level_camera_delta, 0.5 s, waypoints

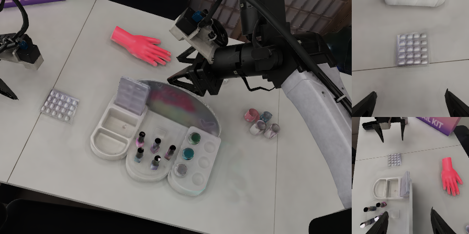R 112 490 376, -68 68 27, 37 0 93, 55. L -213 648 414, 54 82 -17, -31 0 -95, 91. Camera 711, 19 86 47, 98 -21 0

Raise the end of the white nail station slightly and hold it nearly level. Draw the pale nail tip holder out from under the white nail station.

R500503501500501499499 L503497500498498498501
